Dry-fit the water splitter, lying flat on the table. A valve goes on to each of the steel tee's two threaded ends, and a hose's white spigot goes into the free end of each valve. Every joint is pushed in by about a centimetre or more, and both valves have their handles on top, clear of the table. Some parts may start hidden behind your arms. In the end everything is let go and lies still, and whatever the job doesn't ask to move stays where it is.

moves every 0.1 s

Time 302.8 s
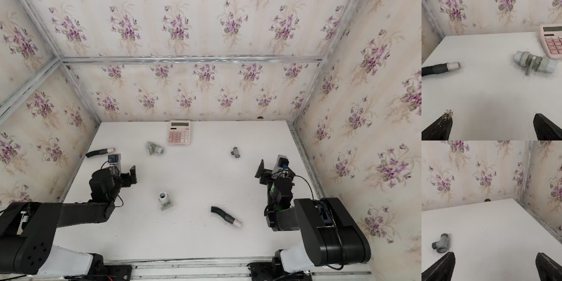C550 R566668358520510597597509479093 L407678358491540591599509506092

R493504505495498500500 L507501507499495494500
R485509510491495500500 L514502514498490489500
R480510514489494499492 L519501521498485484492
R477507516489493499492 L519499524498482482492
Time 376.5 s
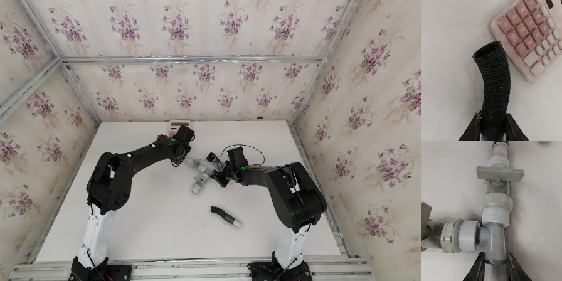C550 R504696356438570536554504584025 L465688386494584553563462567028

L500498498
L499496498
L499494498501500499490
L499492498
L500491498
L500490498
L501490497
L502490497
L503490496501501499490
L504491495
L505491495
L506492494
L506492495
L505492495
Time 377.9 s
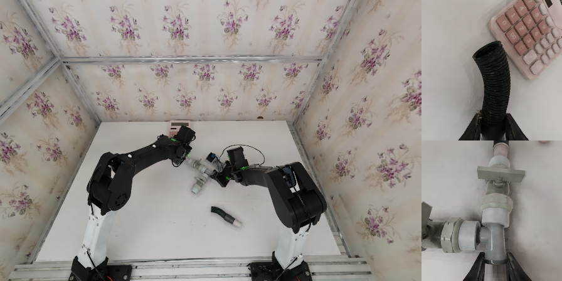C550 R504696356438570536554504584025 L466688386494584553564462567028

L505492495
L505492495
L504492495
L504492495
L504492496
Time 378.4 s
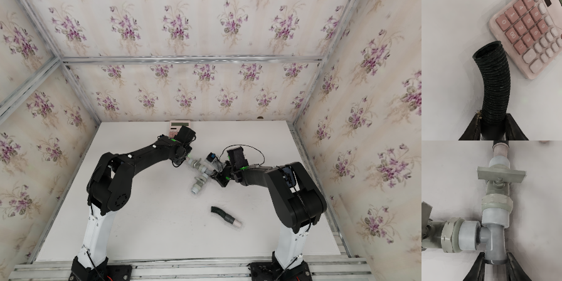C550 R504696356438570536554504584025 L467688385494584554564462567028

L504493497
L499495500
L497494502
L497494503
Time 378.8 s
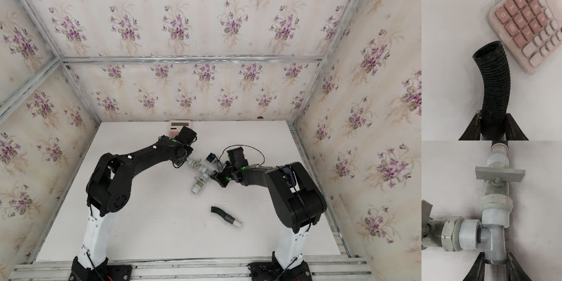C550 R504696355439570536554504584025 L468688384495585553565462566028

R500499502 L498495503
L498497504
L498497504
R499499501 L499497503
L500497503
L500497503
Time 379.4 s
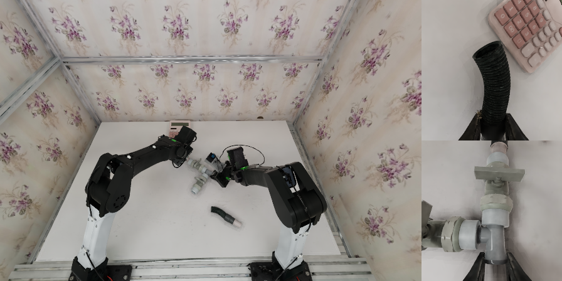C550 R504696355438570536554504584025 L467687384495585553565462566028

L501498502
L501499502
L501499502
L500499502
L501499502
L501499502
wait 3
L500501499499500499490
L500502498498499497490
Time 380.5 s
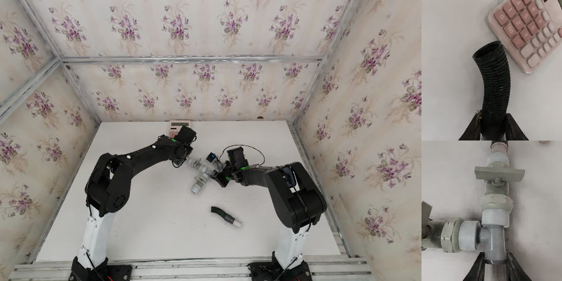C550 R504696356438570536554504584025 L467687384496584553564462566028

L500503497497499495490
L500505496496498494490
L500506495495498494490
L500507494495498493490
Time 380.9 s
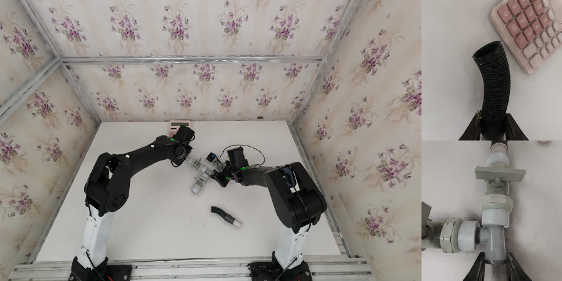C550 R504696356438570537554504584025 L467687384499586551561460568028

L500508493494498493490
L500509492493498493490
L500509491493497494490
L500510490493497494490
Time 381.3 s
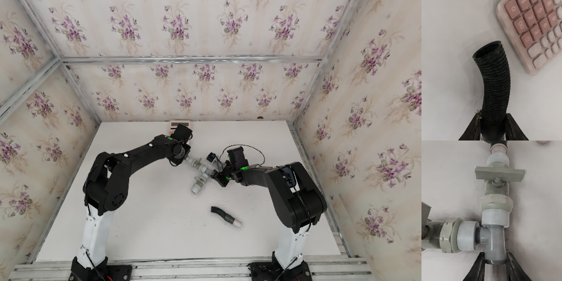C550 R504696356438570537554503584025 L467688384504587549556458571028

L500510490493498494490
L500511490492498494490
L501512489493499494490
L501512489493499495490
